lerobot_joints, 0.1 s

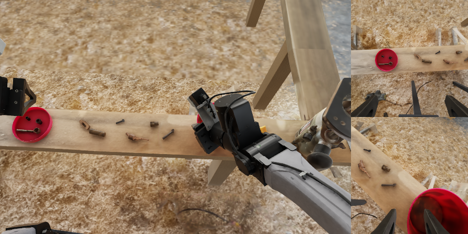R joints 36 91 59 -13 -4 -9, 342 -41 135, 52 47 -72, 71 -71 5, 39. L joints 13 78 98 -84 6 11, 277 360 307, 44 1 -90, 3 -100 0, 92. Camera 61 -11 766, 42 6 -91, 12 -99 -1
{"right_j1.pos": 36.0, "right_j2.pos": 91.2, "right_j3.pos": 59.1, "right_j4.pos": -13.0, "right_j5.pos": -3.9, "right_j6.pos": -8.8, "right_grip.pos": 42, "left_j1.pos": 13.4, "left_j2.pos": 77.7, "left_j3.pos": 98.1, "left_j4.pos": -84.3, "left_j5.pos": 6.2, "left_j6.pos": 10.6, "left_grip.pos": 100}

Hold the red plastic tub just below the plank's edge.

{"right_j1.pos": 36.0, "right_j2.pos": 91.2, "right_j3.pos": 59.1, "right_j4.pos": -13.0, "right_j5.pos": -3.9, "right_j6.pos": -8.8, "right_grip.pos": 42, "left_j1.pos": 13.4, "left_j2.pos": 77.7, "left_j3.pos": 98.1, "left_j4.pos": -84.3, "left_j5.pos": 6.2, "left_j6.pos": 10.6, "left_grip.pos": 100}
